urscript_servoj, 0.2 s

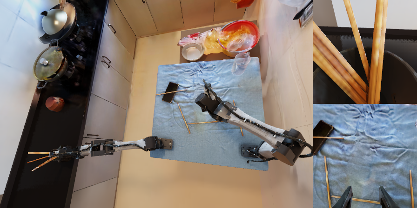R joints 57 92 78 -48 21 40, 264 -16 184, 54 17 -83, 22 -97 -6, 42. L joints 101 156 128 19 0 0, -144 1042 144, -19 97 -14, 98 19 0, 77. Camera 2 4 1060, 25 30 -92, 8 -95 -29
servoj([0.9926, 1.6055, 1.3613, -0.8388, 0.3670, 0.6981]) # right
rq_move(141) # right
servoj([1.7671, 2.7143, 2.2390, 0.3397, 0.0049, 0.0034]) # left
rq_move(45) # left

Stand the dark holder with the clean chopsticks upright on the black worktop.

servoj([1.0312, 1.7697, 1.4845, -0.8325, 0.3382, 0.7161]) # right
rq_move(140) # right
servoj([1.7765, 2.7449, 2.2051, 0.4040, 0.0082, 0.0019]) # left
rq_move(158) # left
